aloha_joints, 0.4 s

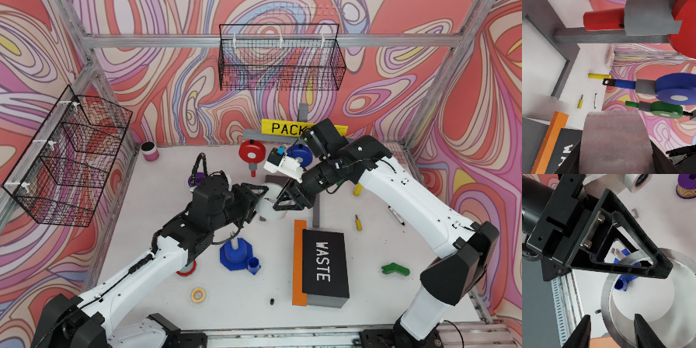R joints 36 100 106 -68 -36 -18, 268 13 287, -5 70 -71, 88 -31 -37, 37. L joints -32 69 47 0 17 -84, 310 55 251, 60 -71 -36, 24 -27 93, 47. Camera -114 67 872, 63 -1 -78, -2 -100 0
[-0.561, 1.211, 0.824, 0.001, 0.294, -1.457, 0.49, 0.626, 1.749, 1.845, -1.184, -0.636, -0.306, 0.38]

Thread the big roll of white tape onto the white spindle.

[-0.561, 1.210, 0.827, -0.002, 0.293, -1.456, 0.03, 0.679, 1.721, 1.744, -1.017, -0.601, -0.230, 0.38]
